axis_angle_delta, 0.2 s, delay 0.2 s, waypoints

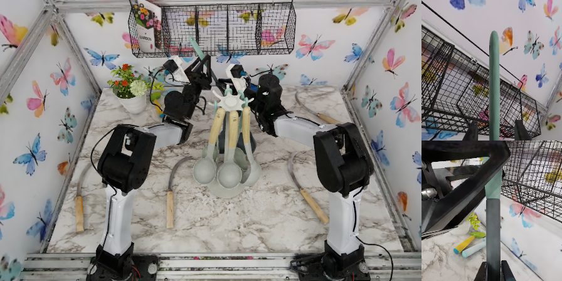R 527 8 248, 62 79 -2, 78 -61 13, 12. L 554 62 326, 80 -35 48, -58 -63 51, 29. Camera -106 31 835, 56 1 -83, 0 -100 -2

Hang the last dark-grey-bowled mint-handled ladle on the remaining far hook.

right position: 0.0 0.0 0.0; rotation: 0.76 0.59 0.27 0.2; gripper: 0.0
left position: 0.0 0.0 -0.2; rotation: 0.50 0.85 -0.15 0.8; gripper: 1.9
